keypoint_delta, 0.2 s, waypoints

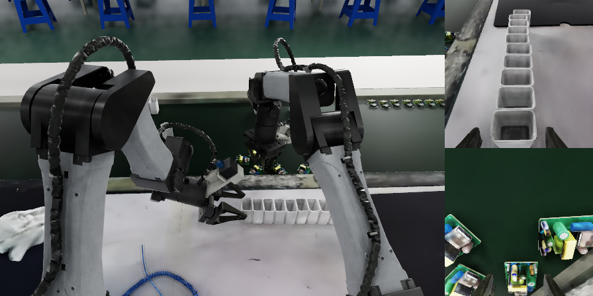R 102 567 598, -4 100 -4, 57 -1 -82, 45. L 35 529 419, 91 41 1, 1 0 -100, 57. Camera 573, -1 65 76, 100 1 0

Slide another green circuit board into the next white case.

R500513499497500502503499495 L506512500499504505498507496
